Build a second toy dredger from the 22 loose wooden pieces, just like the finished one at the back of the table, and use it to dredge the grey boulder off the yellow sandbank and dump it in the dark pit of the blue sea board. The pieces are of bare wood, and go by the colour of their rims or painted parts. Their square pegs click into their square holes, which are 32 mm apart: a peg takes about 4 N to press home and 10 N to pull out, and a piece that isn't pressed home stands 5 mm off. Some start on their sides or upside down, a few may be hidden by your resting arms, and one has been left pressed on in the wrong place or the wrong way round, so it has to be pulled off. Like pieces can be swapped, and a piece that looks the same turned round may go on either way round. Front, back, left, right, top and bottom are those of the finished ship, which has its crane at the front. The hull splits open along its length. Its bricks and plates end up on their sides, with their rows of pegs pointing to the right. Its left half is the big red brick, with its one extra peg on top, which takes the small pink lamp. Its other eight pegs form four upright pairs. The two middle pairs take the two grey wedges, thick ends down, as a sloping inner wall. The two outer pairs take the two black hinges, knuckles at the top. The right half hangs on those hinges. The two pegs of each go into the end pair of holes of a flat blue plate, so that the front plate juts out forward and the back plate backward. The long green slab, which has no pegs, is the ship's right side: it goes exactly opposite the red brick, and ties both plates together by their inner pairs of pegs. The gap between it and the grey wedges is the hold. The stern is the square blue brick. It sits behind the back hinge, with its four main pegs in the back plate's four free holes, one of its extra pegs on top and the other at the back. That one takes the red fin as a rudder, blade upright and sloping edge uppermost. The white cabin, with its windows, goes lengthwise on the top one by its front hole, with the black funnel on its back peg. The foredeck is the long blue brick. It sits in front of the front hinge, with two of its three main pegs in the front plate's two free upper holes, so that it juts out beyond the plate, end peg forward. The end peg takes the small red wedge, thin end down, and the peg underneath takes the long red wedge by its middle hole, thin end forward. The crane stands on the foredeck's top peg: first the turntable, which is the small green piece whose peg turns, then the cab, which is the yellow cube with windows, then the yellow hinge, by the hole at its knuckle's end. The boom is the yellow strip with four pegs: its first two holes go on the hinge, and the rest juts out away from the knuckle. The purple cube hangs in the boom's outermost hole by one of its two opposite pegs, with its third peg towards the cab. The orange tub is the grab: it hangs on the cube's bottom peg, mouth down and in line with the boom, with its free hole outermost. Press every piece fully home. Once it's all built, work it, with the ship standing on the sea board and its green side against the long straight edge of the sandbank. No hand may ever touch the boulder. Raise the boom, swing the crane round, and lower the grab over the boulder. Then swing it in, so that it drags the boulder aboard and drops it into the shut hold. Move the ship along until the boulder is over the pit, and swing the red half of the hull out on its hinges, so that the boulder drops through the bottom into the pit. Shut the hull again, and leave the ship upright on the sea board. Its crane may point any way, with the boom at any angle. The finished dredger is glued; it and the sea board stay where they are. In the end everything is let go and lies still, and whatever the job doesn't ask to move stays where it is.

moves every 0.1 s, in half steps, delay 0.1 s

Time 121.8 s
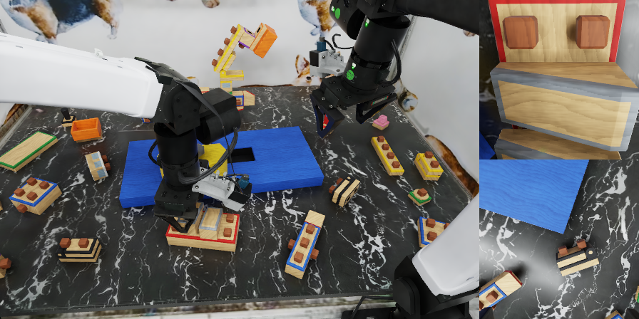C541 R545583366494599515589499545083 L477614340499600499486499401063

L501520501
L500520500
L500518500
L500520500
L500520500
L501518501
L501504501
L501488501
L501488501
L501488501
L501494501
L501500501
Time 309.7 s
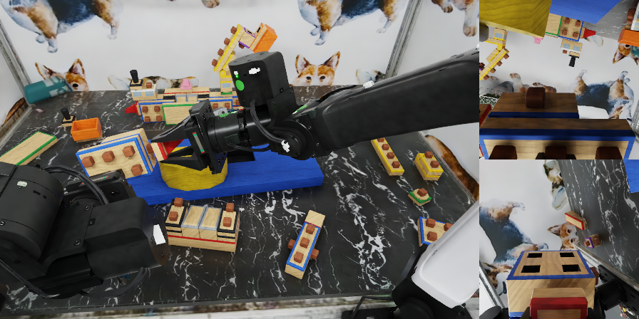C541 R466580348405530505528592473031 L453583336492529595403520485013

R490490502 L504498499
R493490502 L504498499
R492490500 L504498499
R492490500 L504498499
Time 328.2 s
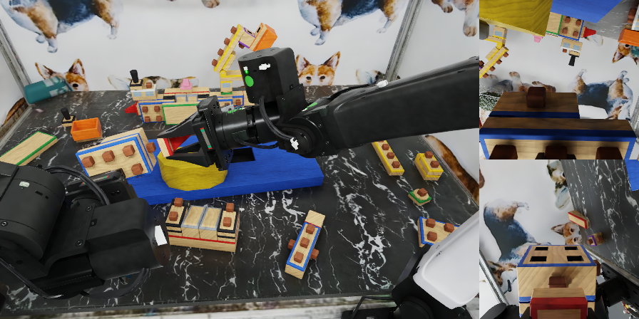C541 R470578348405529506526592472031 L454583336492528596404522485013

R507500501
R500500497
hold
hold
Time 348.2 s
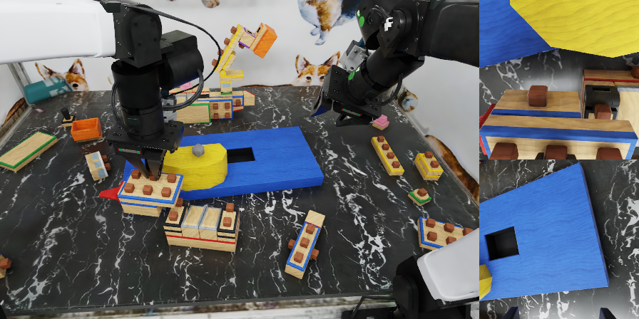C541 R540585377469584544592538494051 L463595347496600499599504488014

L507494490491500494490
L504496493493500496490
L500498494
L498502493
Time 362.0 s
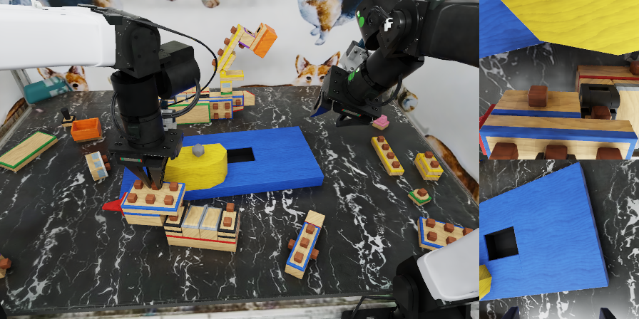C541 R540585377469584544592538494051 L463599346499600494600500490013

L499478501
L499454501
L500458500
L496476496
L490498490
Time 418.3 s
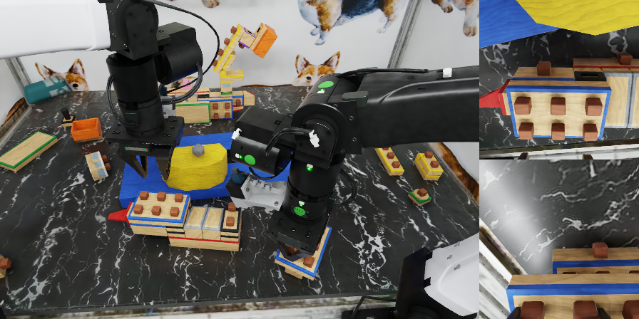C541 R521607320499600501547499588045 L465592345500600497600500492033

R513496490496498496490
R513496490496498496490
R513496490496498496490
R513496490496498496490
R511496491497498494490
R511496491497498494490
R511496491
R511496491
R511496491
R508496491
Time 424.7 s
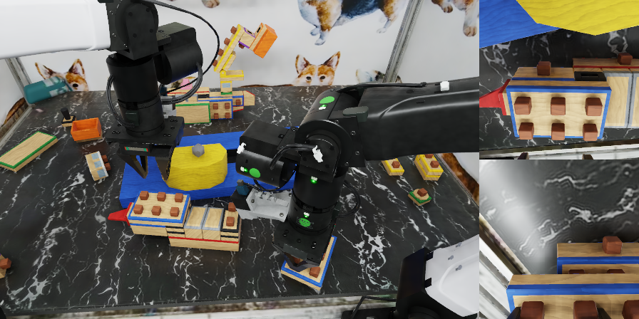C541 R524610318500600499546501589045 L465592345500600497600500492033

hold
hold
hold
R499502499
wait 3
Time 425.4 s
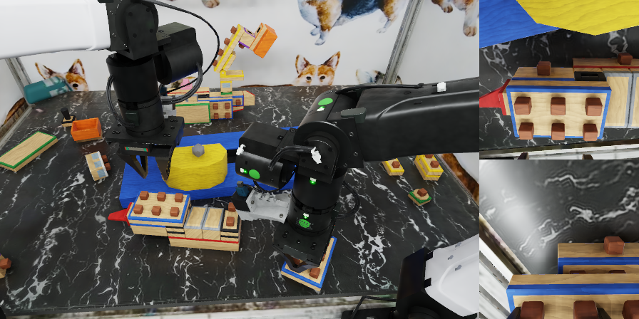C541 R524611318501600499546501589045 L465592345500600497600500492033

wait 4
R500504497
R500508497
R501508499
R500506500
hold
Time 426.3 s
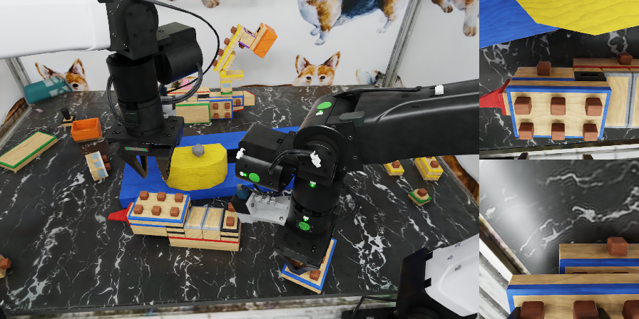C541 R524612317501600499546501589045 L465592345500600497600500492033

hold
R500506500
R500508500
R501510499
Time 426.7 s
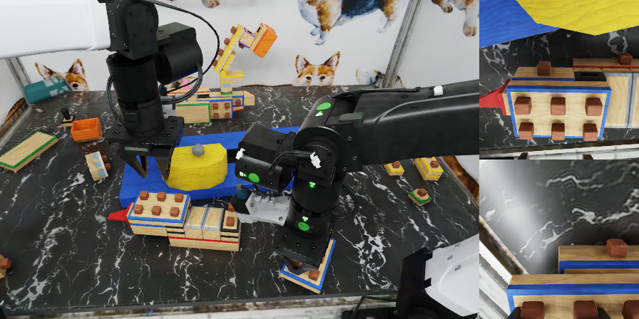C541 R524613317501600499546501589045 L465592345500600497600500492033

R500508500
R500504500
hold
hold
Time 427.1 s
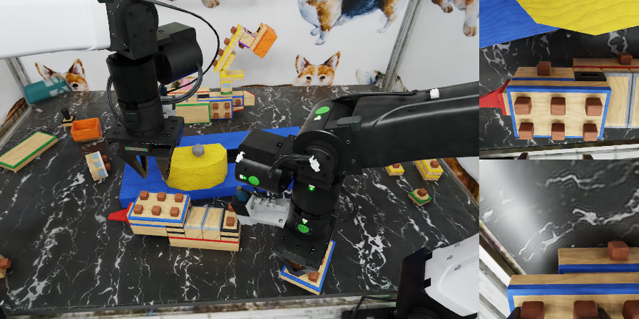C541 R524613317501600499546501589045 L465592345500600497600500492033

hold
R506512494496500499490
R508518489493500496490
R512522484491500494490
R514524483490500493490
R517524480489500492490
R519524477487500490490
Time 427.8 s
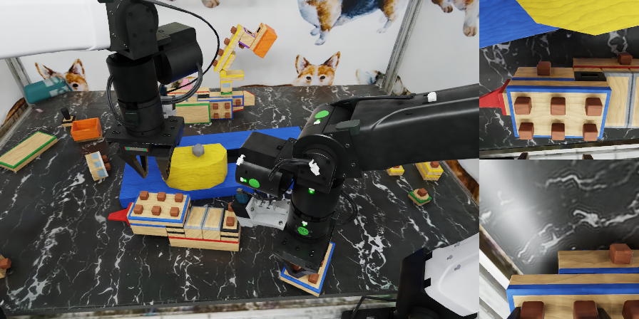C541 R524614317501600498546501589045 L465592345500600497600500492033

R519524477487500490490
R524528473486502489490
R526530470483502486490
R528530468483502486490
R528530468483502486490
R526528470483502489490
R526530470483502489490
R526528470483502489490
R526530470484502488490
R526530470484502488490
R526530470484502488490
R526530470483502489490
R526530470484502488490
R526530470484502488490
R526530470484502488490 L473494513503488500506
R526530470483502489490 L445488525507478501506
R526530470483502489490 L434484528507474501500
R521524476487500490490 L421486530511468503507
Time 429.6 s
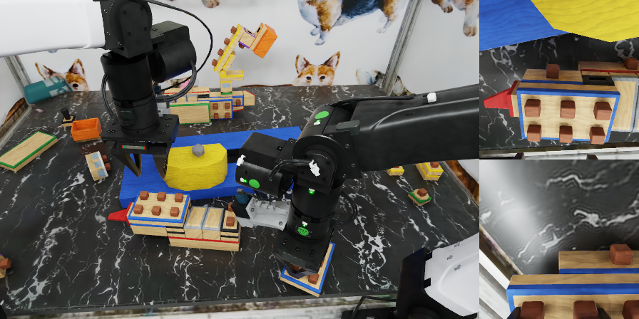C541 R524614317500600499546501589045 L458591348500600499600500501040

R517518480490500493490 L418492527513466504507
R512516484491500494490 L423498523510468504500
R508510489494500494490 L420500523513466504507
R504504496497500497490 L418502521513466504507
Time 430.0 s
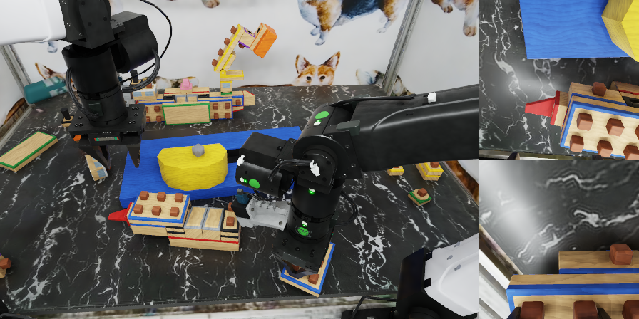C541 R524614317500600499546501589045 L446591351498600502598502517049

R501500499499500499490 L425504517513468504500
R501492499 L424504515514468505507
R501482499 L421506513514466505507
R501478499 L427508510513468507500
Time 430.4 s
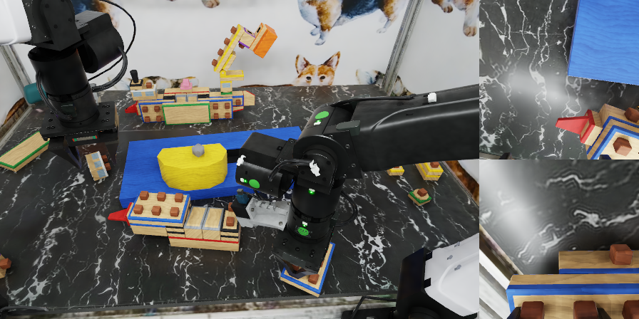C541 R524614317500600499546501589045 L435592352496600506595502531057

R501460499 L421508507513466507500
R499446501 L419510503516464507500
R497444503 L428508503513468507500
R499434501 L425508497514466508500
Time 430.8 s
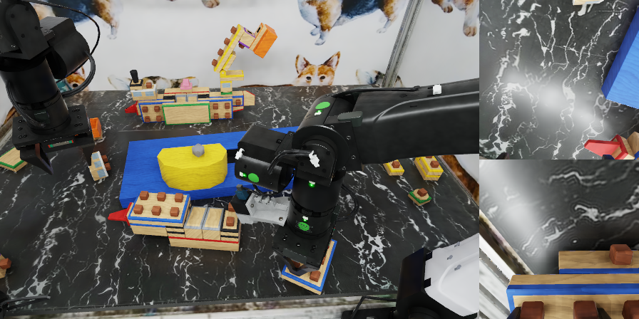C541 R523610317501600498546502589045 L422594351491599509588503548057

R503422500 L424512496514464508500
R501424501 L429514493511468508500
R507420498 L428514489513466510500
R515420495 L426514487514466511500
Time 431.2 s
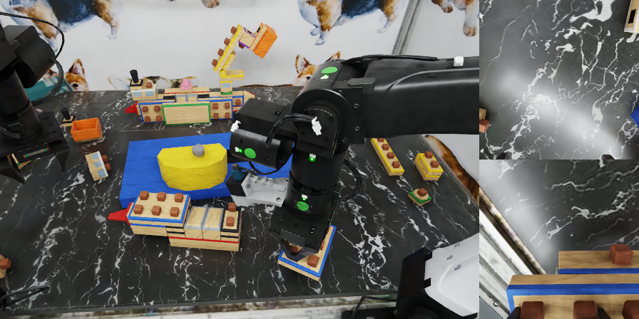C541 R522601318500600498546502589045 L412596348487598511579504561057

R517428494 L435514487511468508500
R515450495 L430514483513466510500
R517474494 L429518479514464511500
R513484496 L437518478510468510500
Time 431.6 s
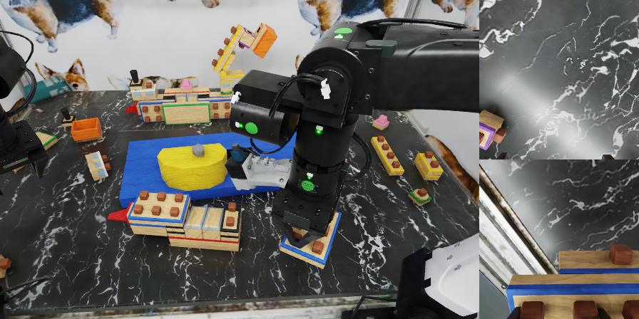C541 R523594317501600498546502589045 L402599344482598512567503574057

R507484498 L437516476512466511500
R506484500 L434520473512464514500
R504484501 L443520473510468513500
R503484500 L443520467510468513500
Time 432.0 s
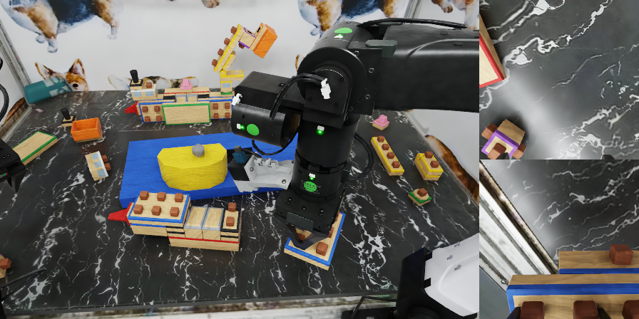C541 R523594317502600497546502589045 L393603337476596511553504585057

R503484500 L444520471510468513500
R503484500 L444522468510468513500
R503484500 L453520474509472511500
R503484500 L463518481507478510500
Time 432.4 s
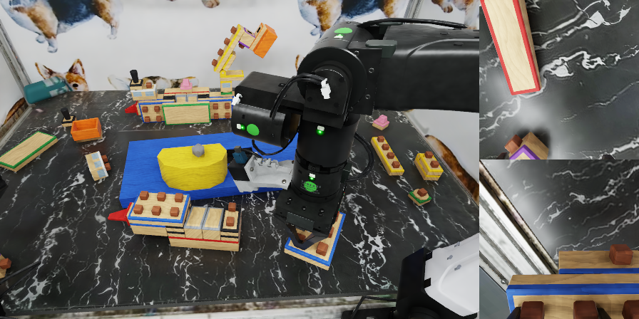C541 R523594317502600497546502589045 L386607331471595509540503592057

R501484501 L469516486507482510500
R501488501 L473514488506484508500
R501492501 L476510491506486508500
R501496501 L477508492506486508500
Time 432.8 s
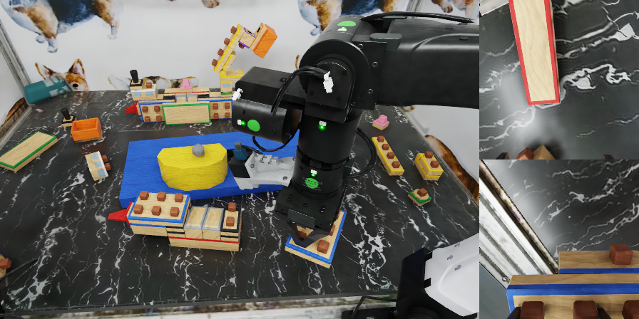C541 R523592317502600497546502589045 L383610328468594509533503594057

R501496501 L477508492506488508500
R501496501 L477508492503488508500
R500496503 L479508490503488508500
R500496503 L482506496504490507500
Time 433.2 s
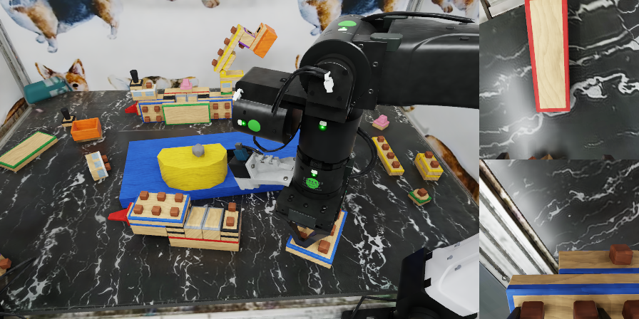C541 R524592317502600497546502589045 L381611327466594508530502595057

R500496503 L486504497503492506500
R500496503 L489500500503494506500
R500496503 L489498500503494506500
R500496503 L489498500503494506500
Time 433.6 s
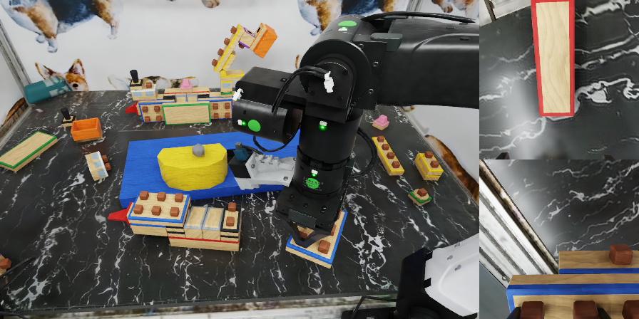C541 R523592317502600497546502589045 L381611326466594508529502596057

R500496503 L489498500501494504500
L489500500501494504500
L490500499501494504500
L492500500501496504500
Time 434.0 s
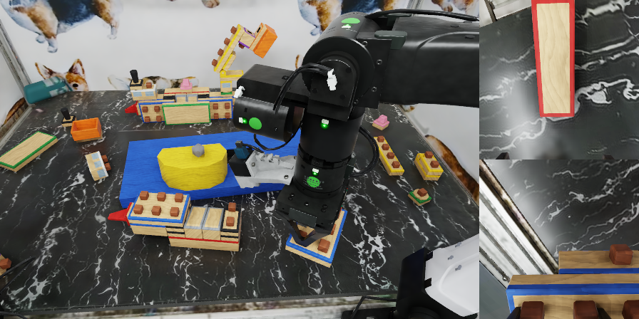C541 R523592317501600497546502589045 L381611326465593508528502596057

L492500500501496504500
L490500502501496504500
L490500502501496504500
L492500500501496504500
L492500500501496504500
L492500500501496504500
L492500500501496504500
L492500500501496504500
L492500500501496504500
L493500499
L496500499
hold
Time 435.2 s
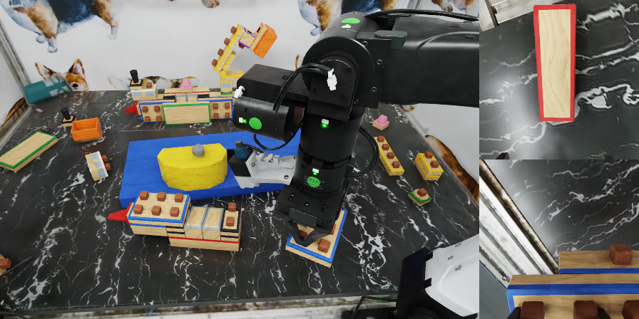C541 R523592317501600497546502589045 L380611327464593508527502596057

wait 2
L487520502
L479538505
L476548507
L482536513
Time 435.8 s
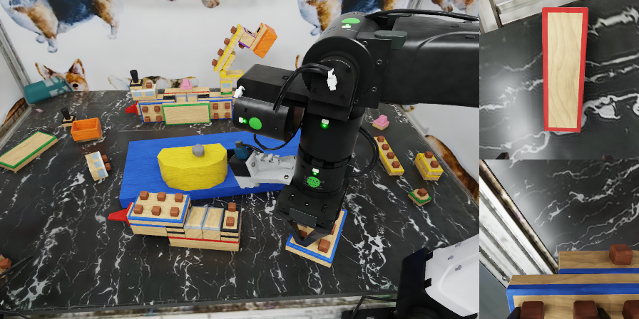C541 R523592317501600497546502589045 L377617325464593506524504597057

L485526519504506501500
L486522520504506501500
L490524516503506500500
L492524514501506499500
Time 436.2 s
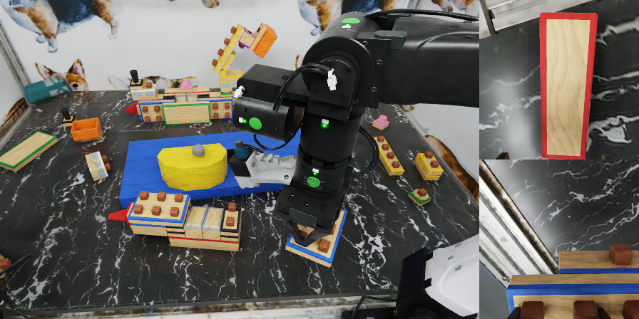C541 R523592317501600497546502589045 L375620326462592506524503597057

L493518513503506497500
L495518511503506497500
L496518510503506497500
L499518510501506496500
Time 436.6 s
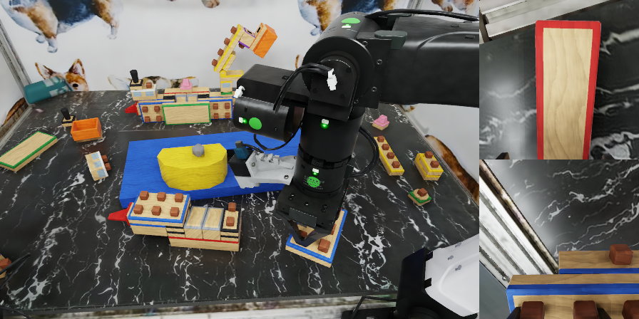C541 R523592317501600497546502589045 L374623327461592507523503597057

L502514510501506496500
L503512511501506496500
L504508510501506496500
L506508508500506494500
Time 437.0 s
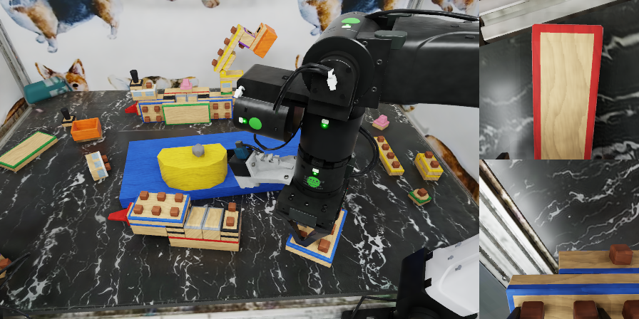C541 R523592317501600497546502589045 L373624327461592507523502597057

L507506507500506494500
L507506507500506494500
L507506507500506494500
L507506507500506494500
L507506507500506494500
L507506507501506496500
L507504507501506496500
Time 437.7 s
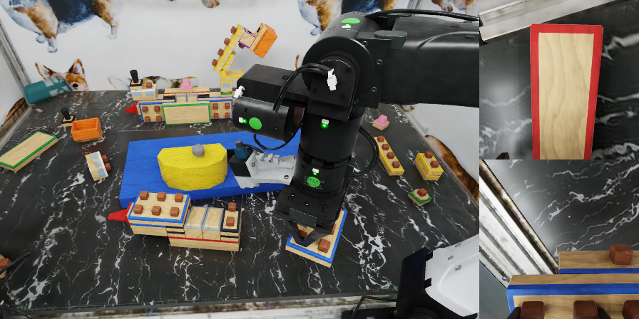C541 R523592317501600497546502589045 L373624327462592507524502597057

L506504506501506496500
L504504504501506496500
L504504504500504497500
L504504504
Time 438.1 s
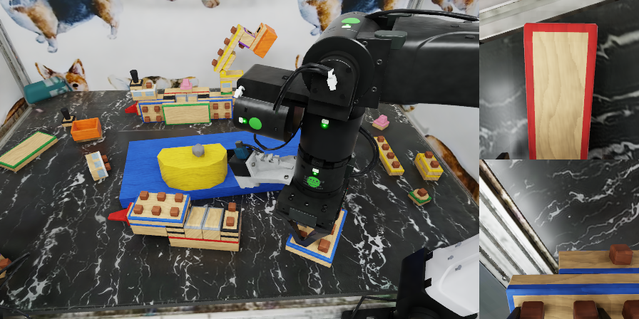C541 R523592317501600497546502589045 L373624328462592508524502597057

L506504503
L506504503
L506504503
L506504503
L506504503
L506504503
L504504501
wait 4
L501500501500502497460
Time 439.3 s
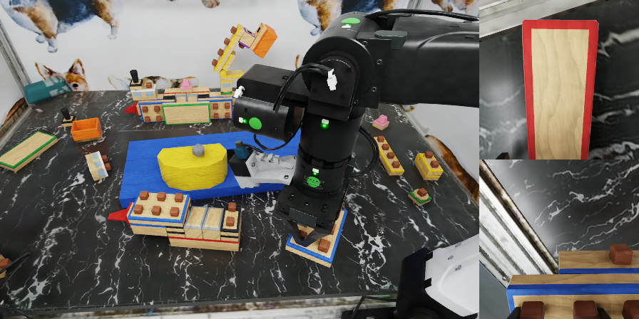C541 R523592317501600497546502589045 L373625328463592508525502597057

L501500501500502497460
L501500501500502500461
L501500501500502500469
L501500501500502500469
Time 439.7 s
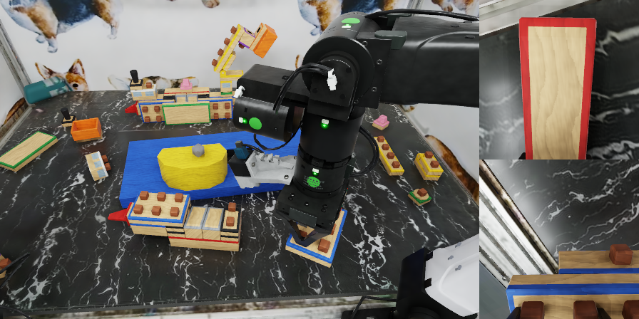C541 R523592317501600497546502589045 L374625328463593508525502597032

L500500500500502500469
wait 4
R499492504499516501490
R494482509496532504490
R492480514493544504490 L500488500
R490482516490552504490 L500476500
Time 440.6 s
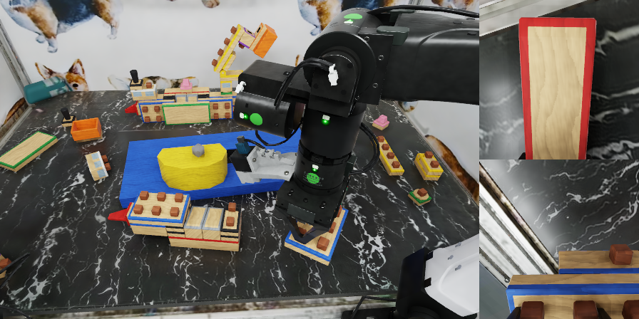C541 R522589319498600497557504582045 L374625328463593508526502596032

R492492514487554502490 L500456500
R492496511484556502490 L497436503
R493496510486552503490 L500418523504502504490
R492496509486548503490 L506412534507504504490
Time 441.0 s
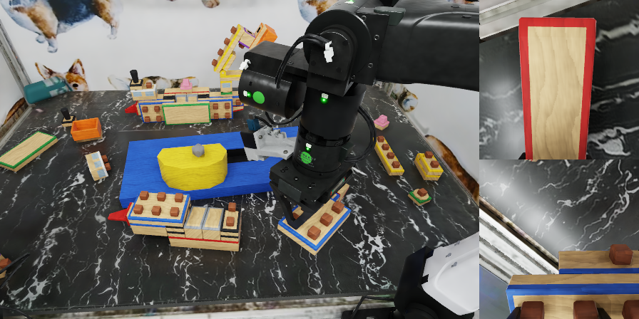C541 R522588322495600493575508565045 L374617330463592510529500596032

R492496509489542503490 L512414539506506506490
R490498510489540503490 L525426543509508506490
R490498510489540503490 L536438549513508507490
R489498512489540503490 L542444552514508508490
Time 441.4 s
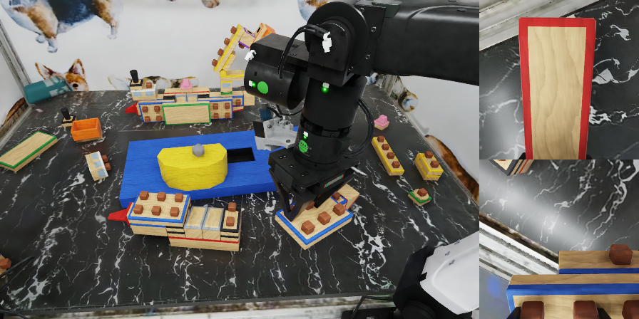C541 R522588323492599491585511552045 L378608337464592518538497593032

R488496513489540503490 L545448554519508510490
R488496516489540503490 L545448557523506511490
R488498516489540503490 L546452559526506511490
R488498516489540503490 L549452559528506508490
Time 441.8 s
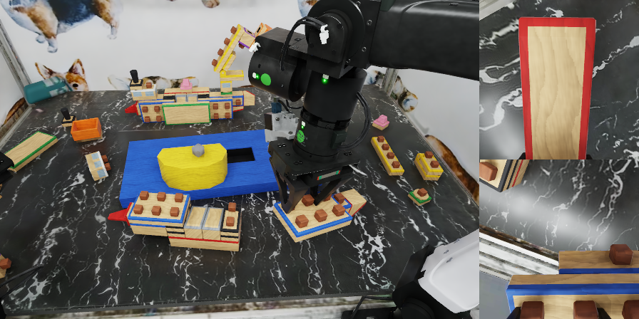C541 R521587325489599488593514535045 L389605345466590527549492587032

R488500516490540504490 L552450561531506508490
R486498517490540504490 L553450563534506505490
R488498519490538504490 L559450560535504504490
R486498520489538506490 L560452558535504501490
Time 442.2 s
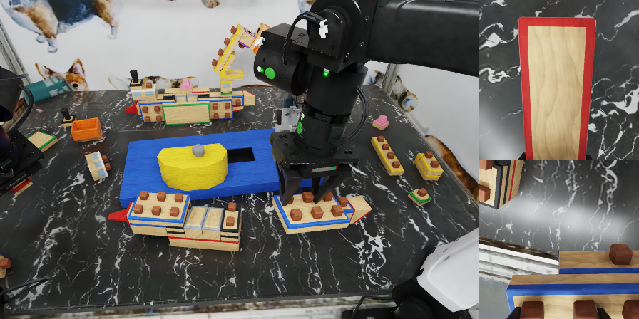C541 R521587327486598487597516517045 L401603352469587539559485580032

R486498520489538506490 L566452555537504499490
R486500520489540506490 L567454551535504495490
R486498520489540506490 L570456545534504494490
R488498521489540506490 L571458541534504491490
